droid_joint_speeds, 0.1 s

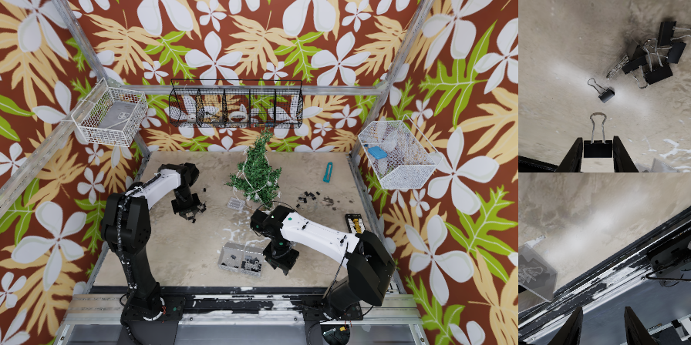R joints 51 88 64 -80 -10 84, 102 -128 108, -30 -6 -95, -52 -82 22, 39. L joints -11 112 86 -71 0 -38, 325 233 69, -14 2 -99, 40 -91 -8, 24. Camera -116 -51 891, 64 0 -77, 0 -100 0

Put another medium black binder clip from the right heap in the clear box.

[-0.51, -0.29, -0.25, 0.02, 0.09, -0.12, 0.57, -0.28, -0.26, -0.30, -0.05, 0.01, -0.06, 0.87]
